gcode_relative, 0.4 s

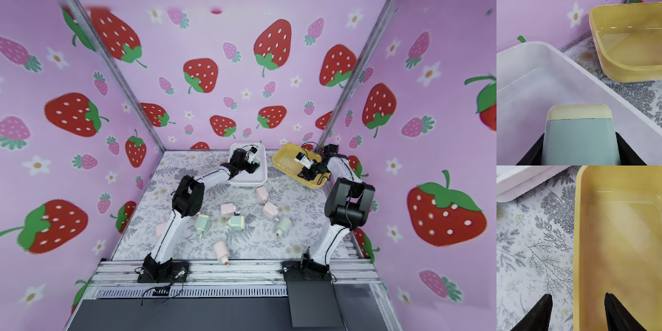R 451 -368 127, 42 37 -83, 75 -66 9, 50. L 553 -101 91, 60 -61 -51, -72 -70 0, 56. Camera -53 -57 801, 64 0 -77, -1 -100 0

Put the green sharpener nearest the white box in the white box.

T1 G91 G1 X0.0 Y0.0 Z0.0 A0.0 B0.0 C0.0 S49.8
T2 G91 G1 X-3.9 Y2.8 Z-12.1 A0.8 B1.6 C-0.1 S20.6
